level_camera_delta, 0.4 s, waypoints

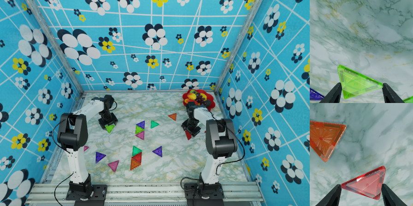R 222 854 445, -1 100 -2, 66 -1 -76, 62. L -302 846 488, -1 100 -5, 79 4 61, 62. Camera 898, 0 77 64, 100 0 0

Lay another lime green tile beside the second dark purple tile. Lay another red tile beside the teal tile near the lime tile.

R405496526501462499489 L626499386504531499489
